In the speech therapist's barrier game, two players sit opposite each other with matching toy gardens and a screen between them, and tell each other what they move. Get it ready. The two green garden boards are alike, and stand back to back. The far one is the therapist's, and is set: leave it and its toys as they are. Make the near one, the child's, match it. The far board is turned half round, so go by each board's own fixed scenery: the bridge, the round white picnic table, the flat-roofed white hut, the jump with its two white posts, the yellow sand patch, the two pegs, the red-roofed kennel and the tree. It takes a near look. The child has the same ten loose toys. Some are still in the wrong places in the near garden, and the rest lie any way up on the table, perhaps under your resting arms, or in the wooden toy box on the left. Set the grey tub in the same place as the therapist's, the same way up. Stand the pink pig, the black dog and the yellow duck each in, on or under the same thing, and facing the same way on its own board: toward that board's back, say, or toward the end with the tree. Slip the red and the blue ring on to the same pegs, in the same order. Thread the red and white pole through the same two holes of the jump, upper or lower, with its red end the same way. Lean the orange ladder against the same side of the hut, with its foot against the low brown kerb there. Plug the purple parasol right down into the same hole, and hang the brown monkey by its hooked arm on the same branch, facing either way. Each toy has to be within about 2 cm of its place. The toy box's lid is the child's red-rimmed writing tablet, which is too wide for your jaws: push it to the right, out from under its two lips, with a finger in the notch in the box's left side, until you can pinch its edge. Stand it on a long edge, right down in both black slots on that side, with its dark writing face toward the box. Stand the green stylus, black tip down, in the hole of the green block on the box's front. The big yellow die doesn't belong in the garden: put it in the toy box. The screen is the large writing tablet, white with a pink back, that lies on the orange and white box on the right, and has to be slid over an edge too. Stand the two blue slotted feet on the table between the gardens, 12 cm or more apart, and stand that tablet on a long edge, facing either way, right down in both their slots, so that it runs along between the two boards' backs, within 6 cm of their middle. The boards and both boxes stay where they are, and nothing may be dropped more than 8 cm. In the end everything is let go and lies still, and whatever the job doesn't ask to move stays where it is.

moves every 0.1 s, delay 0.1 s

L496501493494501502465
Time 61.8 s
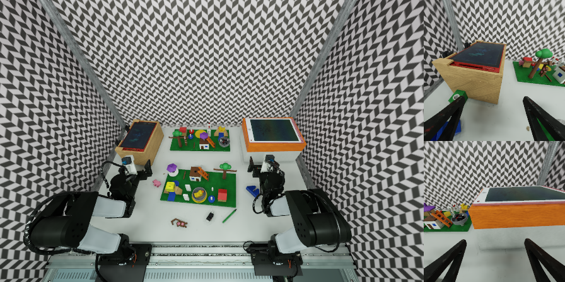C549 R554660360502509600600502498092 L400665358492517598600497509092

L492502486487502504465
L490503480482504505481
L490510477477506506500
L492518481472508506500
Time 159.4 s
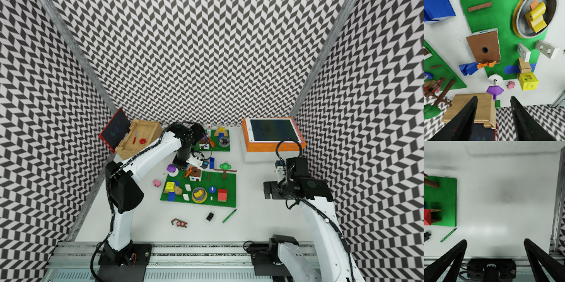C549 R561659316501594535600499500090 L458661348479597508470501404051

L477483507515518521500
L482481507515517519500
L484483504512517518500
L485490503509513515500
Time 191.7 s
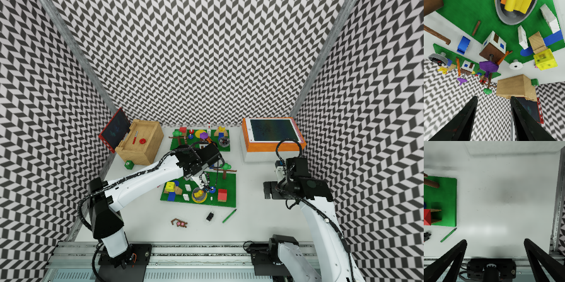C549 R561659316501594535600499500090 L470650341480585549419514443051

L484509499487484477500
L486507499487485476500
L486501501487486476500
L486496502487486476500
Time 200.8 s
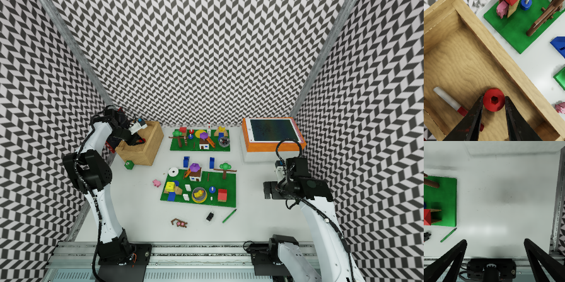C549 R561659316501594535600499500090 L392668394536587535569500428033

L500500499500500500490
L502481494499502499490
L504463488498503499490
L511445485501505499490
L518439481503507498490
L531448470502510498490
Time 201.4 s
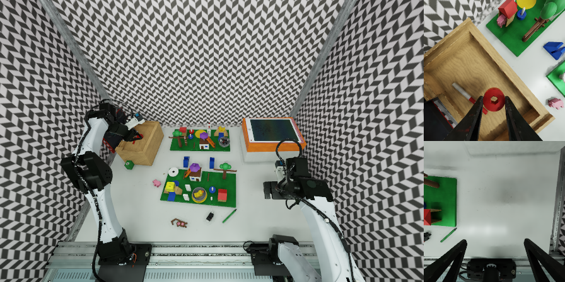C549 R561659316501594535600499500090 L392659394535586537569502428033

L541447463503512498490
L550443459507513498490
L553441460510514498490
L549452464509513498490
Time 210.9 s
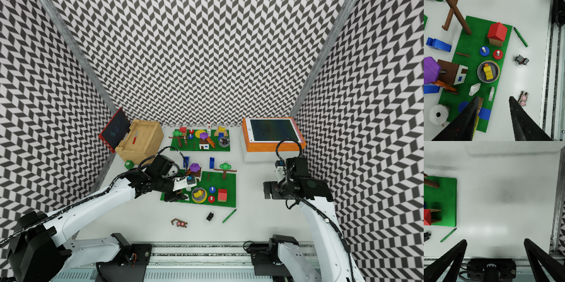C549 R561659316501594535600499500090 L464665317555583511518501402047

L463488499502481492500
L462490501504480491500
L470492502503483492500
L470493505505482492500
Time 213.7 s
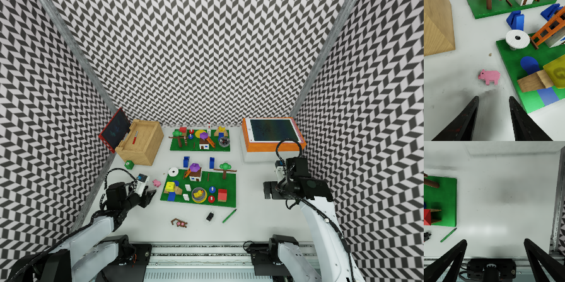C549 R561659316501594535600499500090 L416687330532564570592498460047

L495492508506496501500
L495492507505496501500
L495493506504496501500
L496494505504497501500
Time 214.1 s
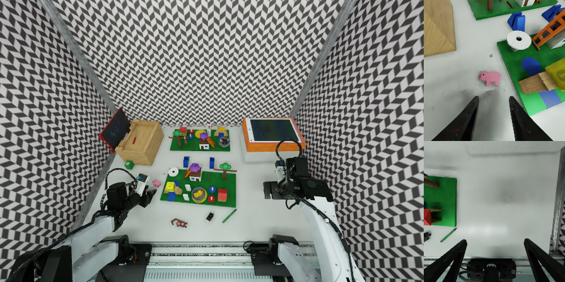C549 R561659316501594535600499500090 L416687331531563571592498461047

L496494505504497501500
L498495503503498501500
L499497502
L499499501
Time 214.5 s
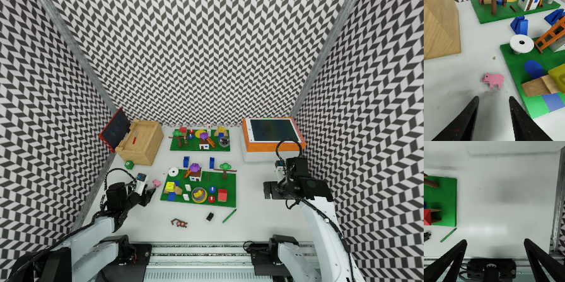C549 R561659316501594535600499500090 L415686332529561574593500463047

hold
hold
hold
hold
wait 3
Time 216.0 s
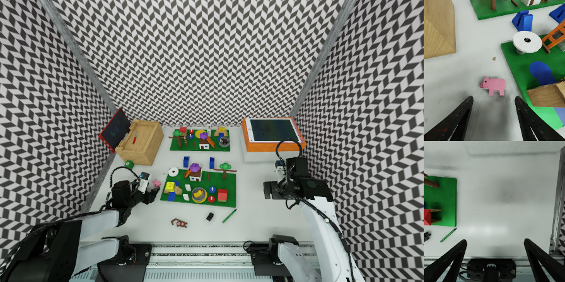C549 R561659316501594535600499500090 L416690336530562573593500462066

L503493522506499500500
L502494520506499500500
L501494518505499500500
L501495513504499500500
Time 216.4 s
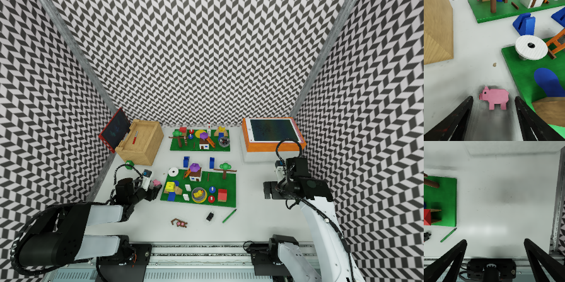C549 R561659316501594535600499500090 L418692340530561573592500462066

L500494510503499500500
L501497507
L501500504500499500500
L501502503
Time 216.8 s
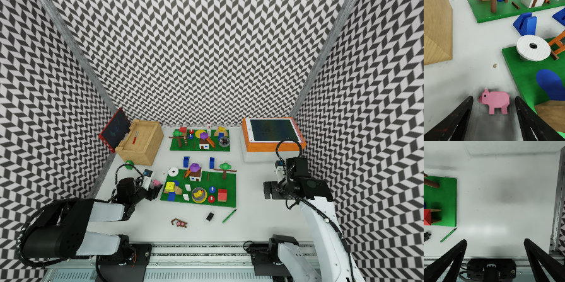C549 R561659316501594535600499500090 L418693341530561574592500462066

L500501502500499500500
L500501502
L500499503
L500499502
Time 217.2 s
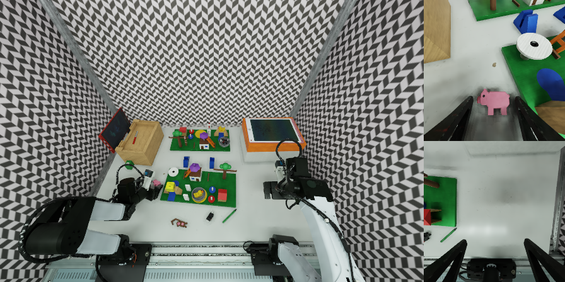C549 R561659316501594535600499500090 L418693341530561573593500462066

L500499502
L500499502
L499499502
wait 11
R497500500499499502460 L501499501500500500471
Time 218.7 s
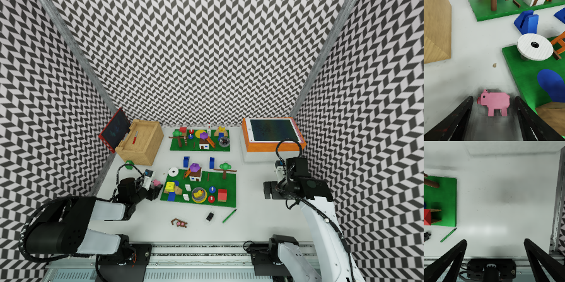C549 R561659316501594535600499500090 L418693341530561574593500463066

R493501499499497504460 L501500500500500501471
R481496500499492510465 L500496492494500501484
R469492501499487516486 L499492483489500501490
R462487502499485519493 L502479486491501501490
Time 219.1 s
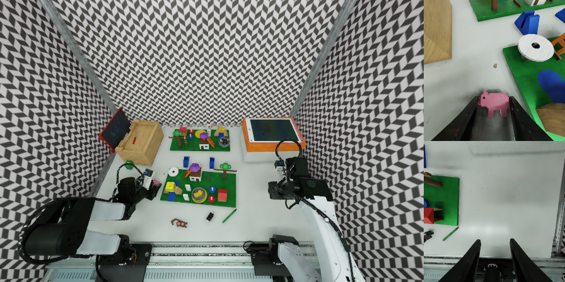C549 R559659316496594534600503503042 L418692341529562573593500463048

R459484503500484520500 L506472490494501502490
R462485502500485518500 L507480491494502503490
R464485501500486517500 L511480492497503503490
R465485501500487517500 L513477494500503503490
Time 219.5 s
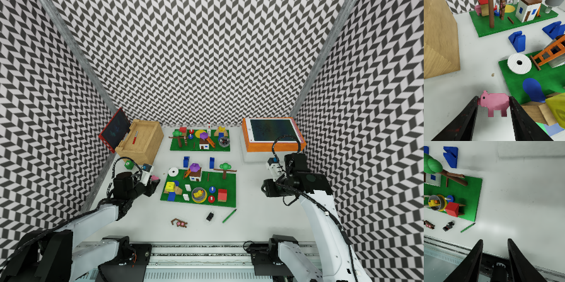C549 R551656317479592533598517513039 L420681341530561574592502461048

R464483501500487517500 L517470497503504504490
R470485500500489514500 L513472499504502503490
R469485499500489514500 L515471499506502503490
R468484499499489515500 L518473496506503502490
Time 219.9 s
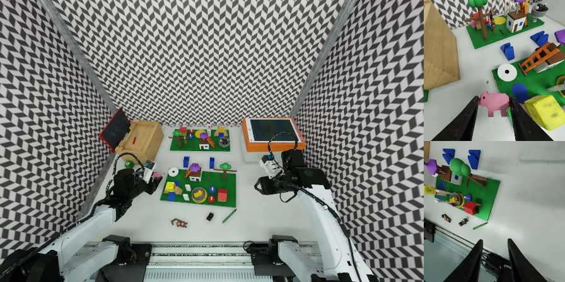C549 R542652318463588529592531524039 L426671341532558575590507457048

R465482499499488517500 L523468495508504502490
R471484499499490514500 L517471498508503501490
R469483498499489515500 L520472497510503500490
R466481497498488516500 L525476494511503500490
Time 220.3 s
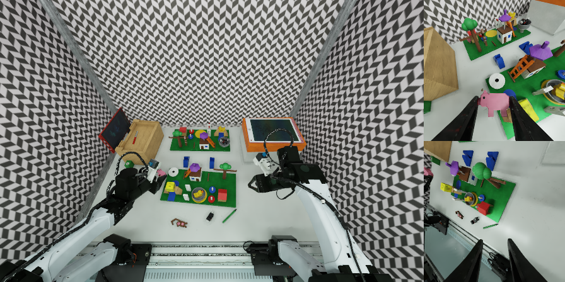C549 R535649318451584524586542531039 L433662340536553577587512452048

R462479497498487517500 L532473492514505499490
R461478496497487518500 L535472492516505497490
R462477495496487518500 L533475492515504495490
R463477494495488518500 L534479490514504494490
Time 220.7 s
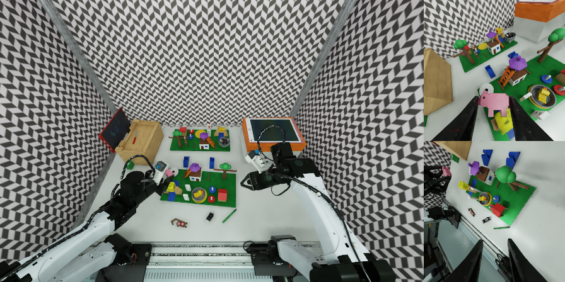C549 R527645318440578517577551538039 L444656337543545578582517446048

R472482494496491515500 L521485493510501495490
R472482493496491515500 L521487491509502494490
R471480494495491516500 L524488487509503494490
R466477494494489517500 L531489481509506493490
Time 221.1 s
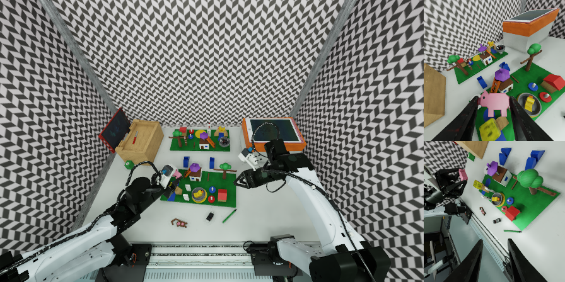C549 R518641317429570508565562544039 L456651333551534579579520441048

R472480495494492515500 L524491485507505494490
R473480496495492515500 L522489485507504493490
R472481497495492515500 L524489482507505492490
R470480499496491515500 L529491477506507491490
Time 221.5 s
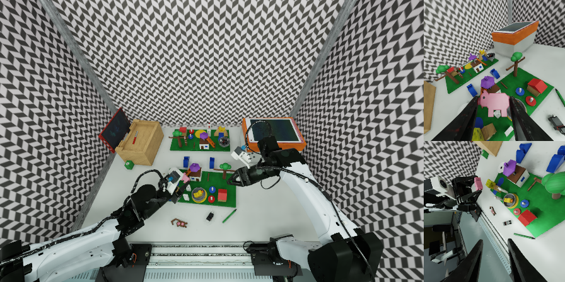C549 R511638316422563499556569545039 L465649328558527577574520436048

R475482499497492513500 L522493482505506493490
R478485498497494512500 L516487488505504492490
R480488497497495511500 L513484491505503491490
R480490497497495510500 L513484491504503492490
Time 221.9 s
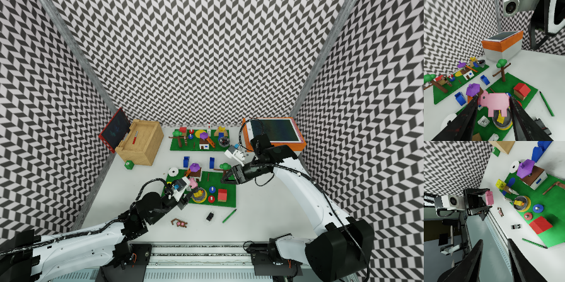C549 R504635316417555491545576547039 L475647321567520571569519430048

R482492497496495509500 L513486491504503493490
R485494497496496508500 L510486493503502494490
R487494497497496507500 L508486495503501494490
R489494497497497507500 L507486496503501494490
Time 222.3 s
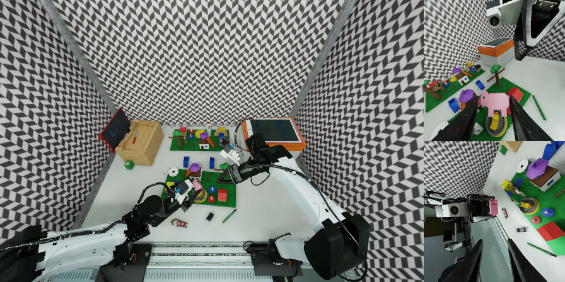C549 R500635316415551487540579547039 L480645318571515569566518427048

R489495497497497507500 L507485497503501494490
R490495497496497506500 L507485497503501494490
R490497496496497506500 L507484497503501494490
R491497496496497505500 L506485498503501494490
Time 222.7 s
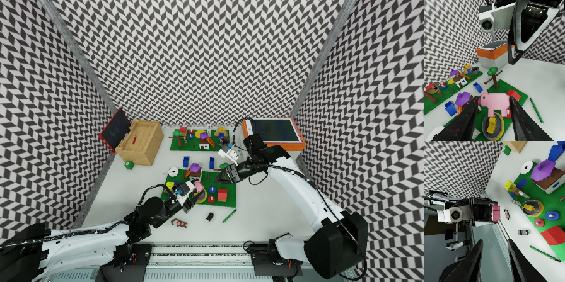C549 R498634315414549485538580547039 L482644317573512567565517426048

R493497497497498505500 L503486499502500495490
R495497497497498505500 L502488500502500496490
R495498497497498504500 L501489500502500496490
R496498496497498504500 L501489500502500497490
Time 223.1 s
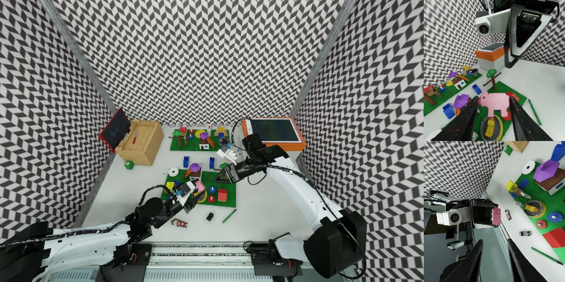C549 R497634315414548485536580547039 L483643316573511567565516426048

R496499496497498504500 L501490500501500497490
R497499497497498503500 L501492500
R498500498498499502500 L500494500
R499499499 L499496499
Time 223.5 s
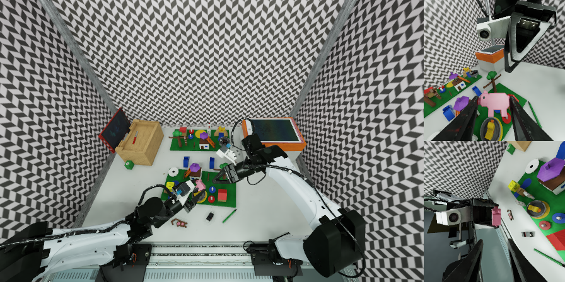C549 R496633315413546483534582546039 L483641316574509567565516426048

L499497499
L499498499
hold
hold
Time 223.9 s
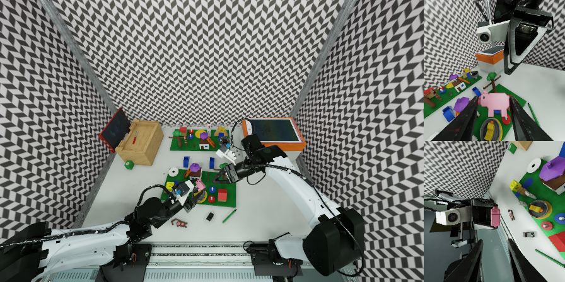C549 R496633315412545482533583545039 L483640316574508567566515426048

hold
R491502501503501500500
R482504502505502501500
R483504503505503501500
R485503505505504500500
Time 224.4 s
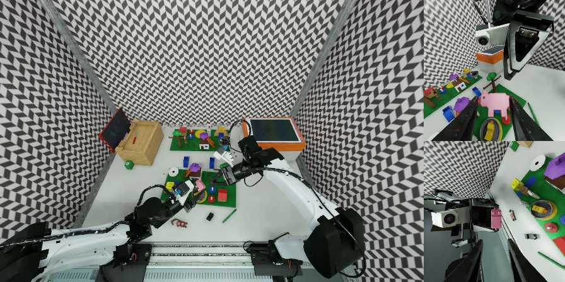C549 R493635313412544480531583545039 L483640316574508567566515426048

R487503507505504499500
R486506504504503499500
R491505505503503498500
R493504506504504498500
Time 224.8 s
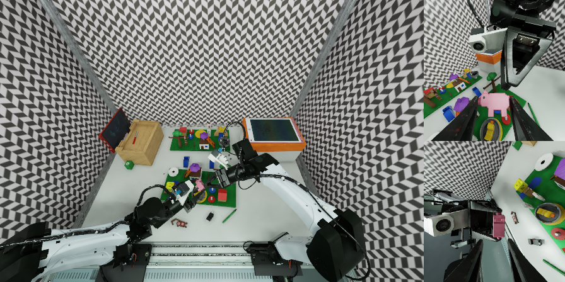C549 R488637312412543480530584546039 L483640316574508567566515426048

R494502507504504499500
R494504505504503498500
R496503505504503498500
R496503505503503499500
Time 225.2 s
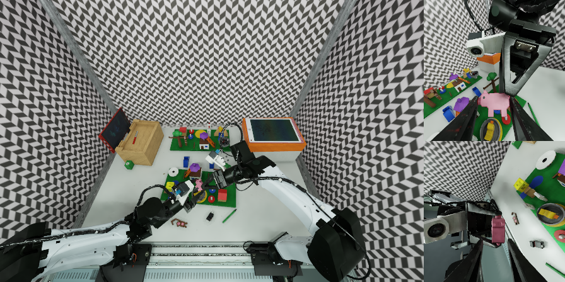C549 R486638311412543480531584545039 L483640316574508567566515426048

R496505504502502499500
R496506502501501499500
R497504503
R498504505
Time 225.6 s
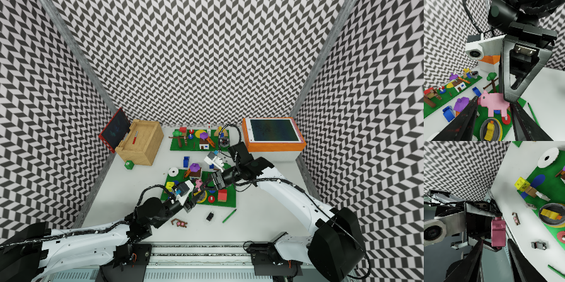C549 R484639310412543480531584544039 L483640316574507567566515426048

R499503506502502498500
R499503505502502498500
R500503505502502498500
R500503506502502498500
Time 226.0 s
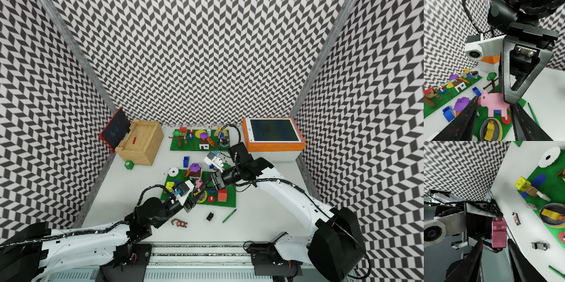C549 R484639310412543479531584544039 L483640316574508567566515426048

R500503506502502498500
R500503505
R500502504
R500501503
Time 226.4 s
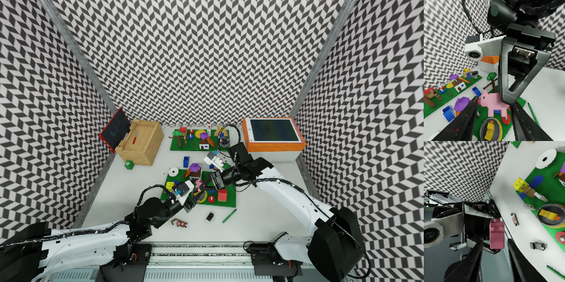C549 R484639311412544481532583545039 L483640316574508567566515426048

hold
hold
hold
hold
R500498500500500501471
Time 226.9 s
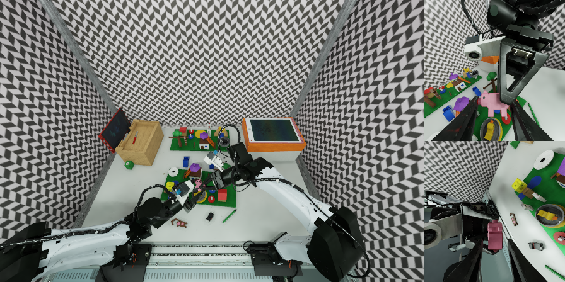C549 R484640312413545482533583545039 L483640316574508567566515426048

R500498500500500501471
R500499500500500500484 L500498501
R500498499502499501491 L500497502
R500498499502499501491 L500497501
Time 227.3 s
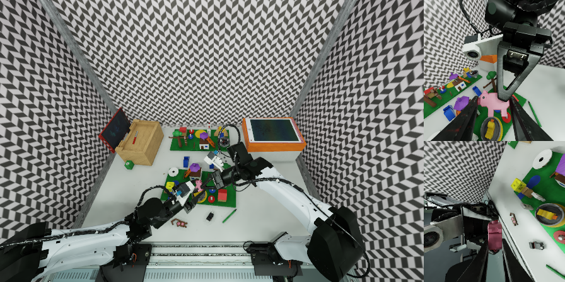C549 R484640312413545482534583544020 L483641316574509567565517426048

R500498499502499501491 L501497500
R500498499 L501497500
R500498499 L500497501
R500498499 L500497501
R500498499 L501497500
R500498499 L501497500
R500498499 L501497500
R500498499 L501497501
R500498499 L501497500
R500498499 L501497500
R500498499 L501497500
R500498499 L500497501
L500497501
L501497500
L501497500
L500498500
L500498501
hold
L500498501
hold
hold
hold
L500498501
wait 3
L500498501500499499515
L500498501500499499515
